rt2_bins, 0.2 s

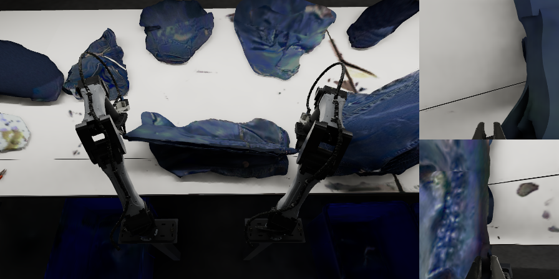R 291 -344 121, -18 21 -96, -22 -96 -17, 10. L 365 360 116, -11 -18 -98, -17 -97 19, 10. Camera -184 0 952, 52 0 -85, 0 -100 -1

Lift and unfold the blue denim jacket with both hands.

0 128 128 128 127 127 129 241 128 128 128 128 128 128 241
